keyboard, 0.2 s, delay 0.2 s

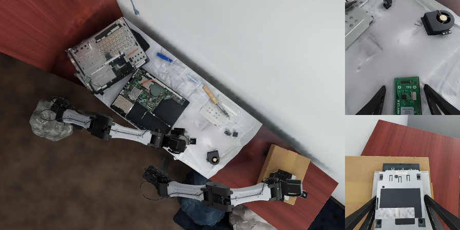R 560 1178 -307, 55 81 -21, -35 -1 -94, 93. L 72 1251 -84, 59 81 -2, -4 0 -100, 78. Camera 1265, 0 100 4, 100 0 0

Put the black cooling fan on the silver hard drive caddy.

R> a16 r24 w5 q1 j1 L> a13 r25 w5 q1
